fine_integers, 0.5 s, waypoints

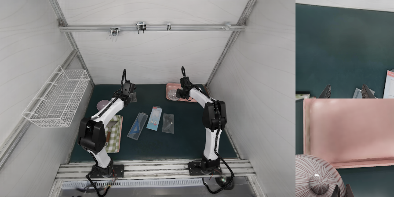R 530 -233 106, 53 -2 -85, -21 -97 -10, 7. L 450 172 190, 69 -3 -73, 2 -100 7, 40. Camera -136 63 877, 64 -2 -77, -2 -100 0
53007,-23306,10619,-29602,3600,-8464,734,44957,17176,18972,28687,661,11419,4025

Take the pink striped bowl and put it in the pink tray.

58071,-37035,10792,-29738,7720,-7533,84,41458,35910,13003,28698,12246,11696,4144
